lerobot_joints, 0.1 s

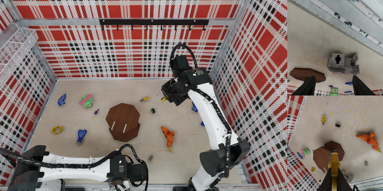R joints 18 95 113 -81 -6 67, 345 -177 297, 40 23 -89, -65 -61 -45, 8. L joints -84 96 67 -68 -19 64, 84 45 86, 31 12 -94, -51 86 -6, 58. Camera -124 -61 876, 64 -1 -77, -1 -100 1
{"right_j1.pos": 17.6, "right_j2.pos": 95.1, "right_j3.pos": 112.7, "right_j4.pos": -80.7, "right_j5.pos": -6.2, "right_j6.pos": 67.4, "right_grip.pos": 9, "left_j1.pos": -83.7, "left_j2.pos": 95.6, "left_j3.pos": 67.4, "left_j4.pos": -67.5, "left_j5.pos": -18.8, "left_j6.pos": 64.0, "left_grip.pos": 63}

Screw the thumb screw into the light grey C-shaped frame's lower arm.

{"right_j1.pos": 17.6, "right_j2.pos": 95.1, "right_j3.pos": 112.7, "right_j4.pos": -80.7, "right_j5.pos": -6.2, "right_j6.pos": 67.4, "right_grip.pos": 0, "left_j1.pos": -83.4, "left_j2.pos": 97.6, "left_j3.pos": 66.7, "left_j4.pos": -68.1, "left_j5.pos": -19.4, "left_j6.pos": 65.3, "left_grip.pos": 63}
